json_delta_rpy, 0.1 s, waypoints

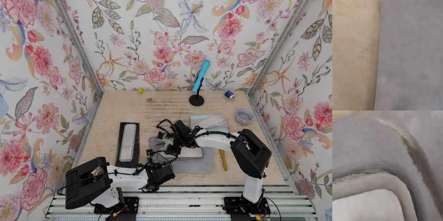R 278 62 46, 14 53 -84, 97 -25 1, 64. L 183 147 17, 66 9 -75, 17 -98 3, 38. Camera -124 67 863, 64 1 -77, 0 -100 -1

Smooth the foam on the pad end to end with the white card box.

{"right": {"position": {"x": 5.7, "y": 3.0, "z": -6.2}, "rotation": {"roll": 2.5, "pitch": -2.0, "yaw": -1.2}, "grip": 0.58}, "left": {"position": {"x": -3.6, "y": 9.4, "z": -5.3}, "rotation": {"roll": 2.8, "pitch": 0.5, "yaw": -0.2}}}
